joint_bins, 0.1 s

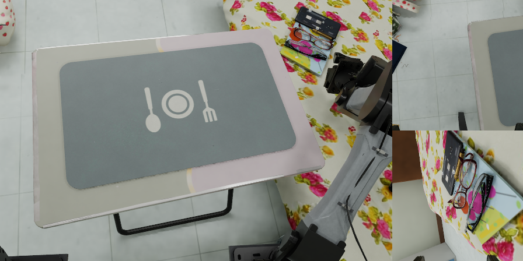R joints -33 153 85 37 -24 77, 537 -531 -89, 88 -9 -47, -47 5 -88, 49. L joints 14 77 98 -83 7 10, 277 307 305, 48 -1 -88, 3 -100 3, 92. Camera -9 0 714, 38 -13 -92, -5 -99 12

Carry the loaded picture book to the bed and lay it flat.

done
